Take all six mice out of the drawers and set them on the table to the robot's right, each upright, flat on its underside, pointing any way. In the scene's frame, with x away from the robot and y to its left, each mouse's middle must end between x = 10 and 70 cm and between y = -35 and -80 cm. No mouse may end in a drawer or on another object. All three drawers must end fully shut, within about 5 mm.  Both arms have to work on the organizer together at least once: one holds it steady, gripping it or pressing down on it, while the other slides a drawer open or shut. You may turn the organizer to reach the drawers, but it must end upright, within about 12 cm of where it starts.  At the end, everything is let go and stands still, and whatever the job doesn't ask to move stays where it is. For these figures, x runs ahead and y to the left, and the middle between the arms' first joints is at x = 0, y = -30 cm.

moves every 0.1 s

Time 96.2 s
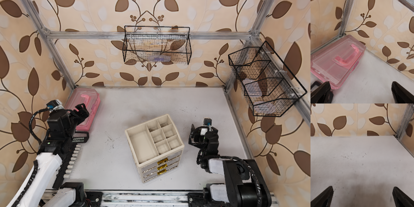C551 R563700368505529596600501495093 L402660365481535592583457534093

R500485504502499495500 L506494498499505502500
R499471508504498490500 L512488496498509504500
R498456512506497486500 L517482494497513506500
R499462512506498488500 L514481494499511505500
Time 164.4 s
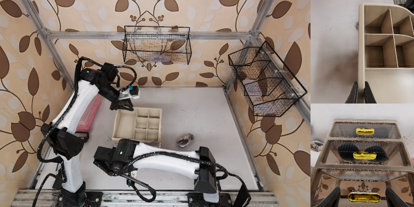C551 R479674321506581559400502508071 L473656363563577495492500400009

R497505485501500501500
R498519483500501501500
R499531485499502500500
R502532493499503501500
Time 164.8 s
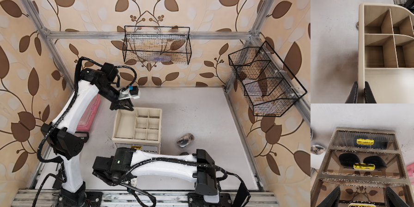C551 R479680316507581558400505505071 L473656363563577495492500400009

R499527500499503504500
R497523503499503505500
R497519505498503506500
R497515505498503506500
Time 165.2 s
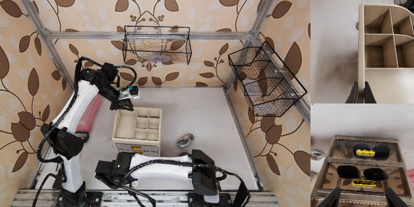C551 R478688316507581558400505506071 L473656363563577495492500400009

R499512506498503505500
R500507505499502504500
R500505506499502503500
R501504508499502503500
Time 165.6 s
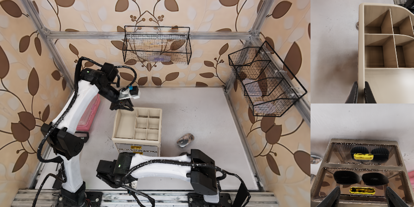C551 R478691316506582557400503507071 L473656363563577495492500400009

R502504510
R504505511
R503504509
R503503507
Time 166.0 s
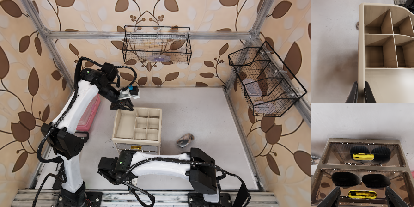C551 R478692319506582557400502508071 L473656363563577495492500400009

R502501504
R503501503
R503500503
R503500503
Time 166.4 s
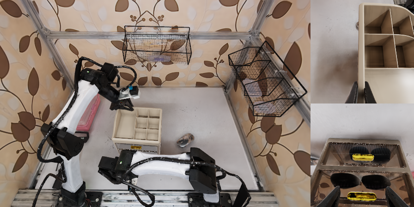C551 R478692319506582557400502508071 L473656363563577495492500400009

R503499502
R502497501
R501497500
R500497500
